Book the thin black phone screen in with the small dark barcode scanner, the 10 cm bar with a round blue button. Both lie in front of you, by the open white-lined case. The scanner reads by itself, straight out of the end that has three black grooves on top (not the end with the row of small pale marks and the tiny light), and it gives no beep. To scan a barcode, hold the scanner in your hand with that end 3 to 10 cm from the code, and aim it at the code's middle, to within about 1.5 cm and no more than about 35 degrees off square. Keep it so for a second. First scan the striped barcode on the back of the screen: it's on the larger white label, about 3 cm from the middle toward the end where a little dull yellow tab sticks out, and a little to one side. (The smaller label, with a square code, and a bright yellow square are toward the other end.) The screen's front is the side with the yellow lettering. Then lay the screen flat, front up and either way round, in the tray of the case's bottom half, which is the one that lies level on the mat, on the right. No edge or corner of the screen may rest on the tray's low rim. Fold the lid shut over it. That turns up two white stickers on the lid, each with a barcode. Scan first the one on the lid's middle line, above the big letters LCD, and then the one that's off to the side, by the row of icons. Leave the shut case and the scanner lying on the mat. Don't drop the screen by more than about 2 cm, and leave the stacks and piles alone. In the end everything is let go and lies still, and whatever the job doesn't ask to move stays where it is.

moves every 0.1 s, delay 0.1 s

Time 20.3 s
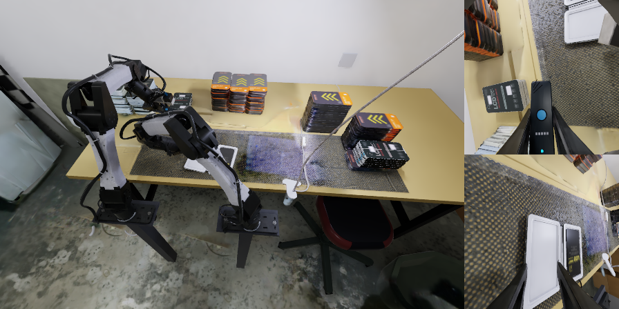C551 R451672396556570544582445483041 L421651437547587518476532408030

R491503504502500496500
R492503503502500496500
R495502503502500497500
R497501504
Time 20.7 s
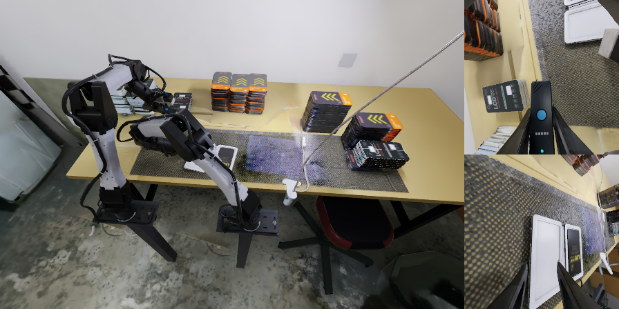C551 R448673397559568544580442483041 L421651437547587518476532408030

R499501504
R499501504
R500501503
R500501503
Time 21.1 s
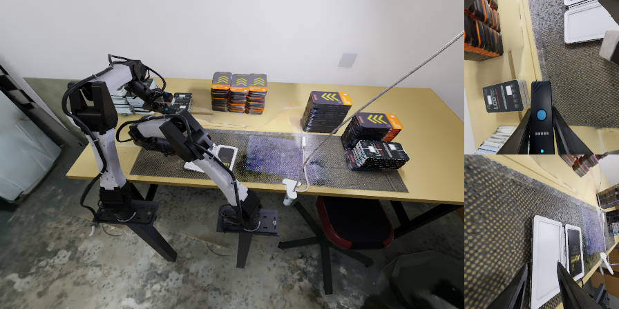C551 R448673397559567545580443482041 L421651437547587518476532408030

R500501502
hold
hold
hold
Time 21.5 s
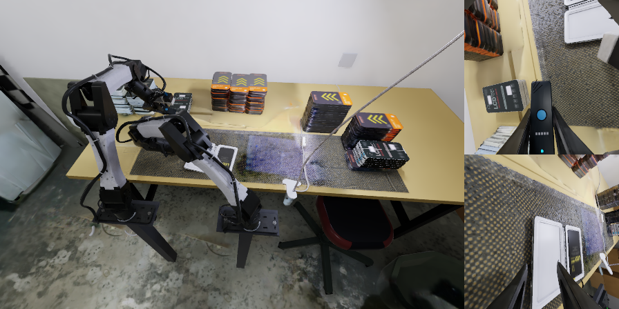C551 R448673397559566545579442482041 L421651437547587518476532408030

hold
R503506499
R506512497
R507516496
R508515495
R506512497
